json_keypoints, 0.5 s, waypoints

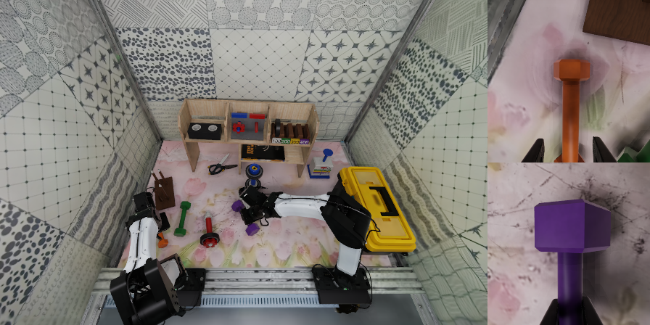R 239 52 36, 18 37 -91, 48 -84 -25, 20. L 179 423 66, 23 26 -94, 50 -86 -12, 43. Camera -122 72 881, 62 -1 -78, 0 -100 1
{"right": {"points": [217.2, 7.1, 144.9, 229.9, 68.5, 40.6, 248.9, 35.0, 30.8]}, "left": {"points": [151.1, 391.1, 178.5, 194.7, 395.9, 62.6, 163.3, 449.4, 69.8]}}

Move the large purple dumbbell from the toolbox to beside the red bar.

{"right": {"points": [220.0, 11.0, 151.7, 238.4, 65.6, 46.0, 248.1, 48.9, 40.9]}, "left": {"points": [150.6, 391.3, 178.5, 195.4, 394.6, 62.7, 163.7, 449.6, 69.6]}}
